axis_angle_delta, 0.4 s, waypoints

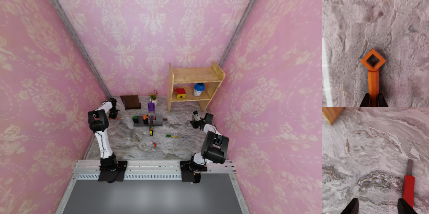R 358 -361 89, 66 27 -70, 40 -91 3, 50. L 434 433 15, -1 25 -97, 100 1 0, 11. Camera -111 -54 898, 62 0 -79, 0 -100 0

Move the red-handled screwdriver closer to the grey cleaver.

right position: 0.9 -6.7 -0.3; rotation: 0.33 -0.59 -0.74 14.6; gripper: 4.4
left position: 0.0 0.0 0.0; rotation: -0.17 0.98 0.12 0.1; gripper: 0.2
